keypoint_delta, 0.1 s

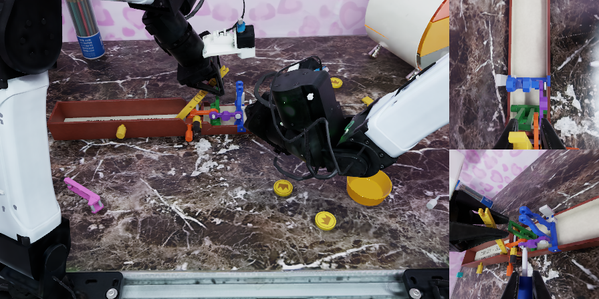R 43 429 507, -41 37 83, 72 69 5, 12. L -21 433 591, 48 87 12, 3 13 -99, 24. Camera 540, -2 72 70, 100 2 0

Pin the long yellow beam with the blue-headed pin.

R500500500503503501495495500 L478499498513494494510495503
